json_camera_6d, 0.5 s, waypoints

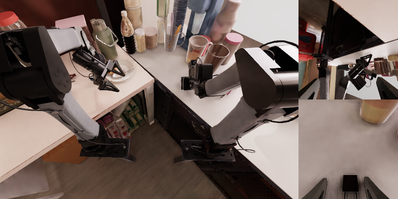R 220 -109 685, -5 -31 95, 100 -9 2, 62. L -135 -81 546, 72 46 52, 17 -85 50, 91. Camera 558, -4 -51 -86
{"right": {"position": [0.220, -0.109, 0.685], "rotation": [-0.083, -0.945, -0.315, 0.995, -0.095, 0.020], "gripper": 0.062}, "left": {"position": [-0.135, -0.081, 0.546], "rotation": [-0.668, 0.274, 0.691, 0.172, -0.847, 0.503], "gripper": 0.091}}

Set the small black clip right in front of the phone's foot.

{"right": {"position": [0.226, -0.108, 0.685], "rotation": [-0.079, -0.946, -0.313, 0.996, -0.088, 0.015], "gripper": 0.061}, "left": {"position": [-0.135, -0.080, 0.546], "rotation": [-0.668, 0.275, 0.692, 0.171, -0.848, 0.502], "gripper": 0.092}}
